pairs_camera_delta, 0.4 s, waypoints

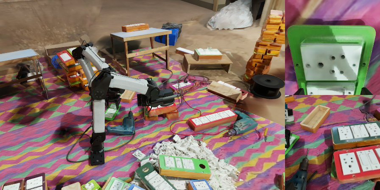R 34 19 1270, -13 -7 99, 99 -7 13, 94. L -200 82 1495, 1 85 53, 97 11 -20, 66. Camera 906, 0 -84 -54

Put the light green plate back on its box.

R: position x=+0 y=+0 z=+0 rotation rx=-0.3 ry=-0.1 rz=+0.1 grip=+1 | L: position x=-9 y=+7 z=+10 rotation rx=+2.6 ry=-2.3 rz=+3.7 grip=-1
